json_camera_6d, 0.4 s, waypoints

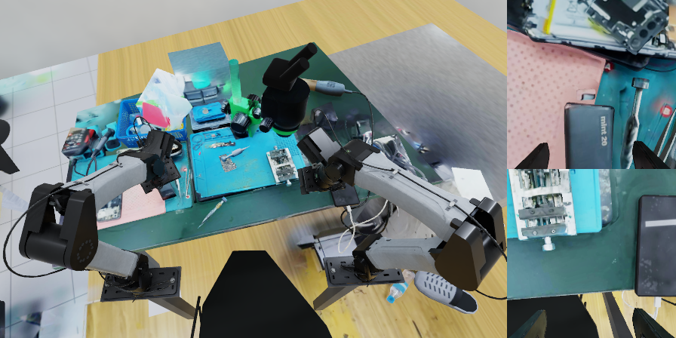R 175 39 813, -3 20 98, 99 -13 6, 70. L -295 28 913, -22 15 96, 86 -44 27, 66. Camera 837, -1 -54 -84
{"right": {"position": [0.175, 0.039, 0.813], "rotation": [-0.138, -0.970, 0.198, 0.990, -0.129, 0.061], "gripper": 0.070}, "left": {"position": [-0.295, 0.028, 0.913], "rotation": [-0.460, -0.887, 0.027, 0.859, -0.437, 0.266], "gripper": 0.066}}

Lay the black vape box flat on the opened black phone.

{"right": {"position": [0.175, 0.039, 0.813], "rotation": [-0.138, -0.971, 0.196, 0.990, -0.129, 0.060], "gripper": 0.070}, "left": {"position": [-0.297, 0.046, 0.940], "rotation": [-0.453, -0.891, 0.033, 0.862, -0.429, 0.271], "gripper": 0.066}}
